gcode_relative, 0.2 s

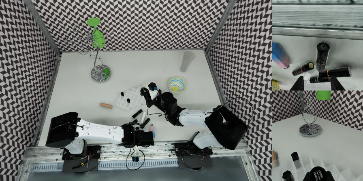R 294 -42 157, 73 65 -19, 66 -75 0, 19. L 72 3 61, 37 -16 -91, 4 99 -16, 36. Camera -155 16 933, 50 -2 -86, -3 -100 0

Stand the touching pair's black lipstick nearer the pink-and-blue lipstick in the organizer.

T1 G91 G1 X0.0 Y0.0 Z0.0 A0.0 B0.0 C0.0 S7.0
T2 G91 G1 X-0.1 Y0.4 Z-0.2 A0.1 B-0.2 C0.0 S37.3
